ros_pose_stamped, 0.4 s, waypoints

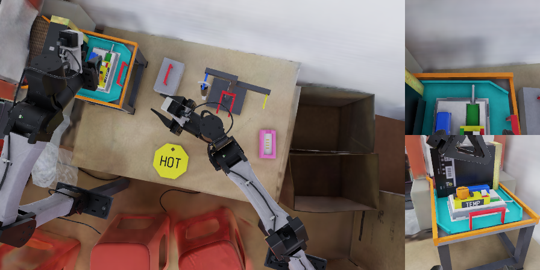R 385 180 258, 25 96 -10, 97 -25 0, 44. L 449 385 295, 79 2 -61, 3 -100 0, 41. Camera 290 26 1010, 6 2 -100, 28 -96 0
right_pose: {position: {x: 0.3847, y: 0.1796, z: 0.2581}, orientation: {x: -0.587, y: -0.455, z: -0.528, w: 0.412}}
right_gripper: {position: 0.0443}
left_pose: {position: {x: 0.4494, y: 0.3846, z: 0.2948}, orientation: {x: -0.897, y: -0.013, z: -0.441, w: 0.004}}
left_gripper: {position: 0.0414}

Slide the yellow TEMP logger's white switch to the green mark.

right_pose: {position: {x: 0.3847, y: 0.1795, z: 0.2588}, orientation: {x: -0.586, y: -0.458, z: -0.527, w: 0.412}}
right_gripper: {position: 0.0438}
left_pose: {position: {x: 0.4432, y: 0.3921, z: 0.2659}, orientation: {x: -0.937, y: -0.008, z: -0.349, w: 0.004}}
left_gripper: {position: 0.0418}
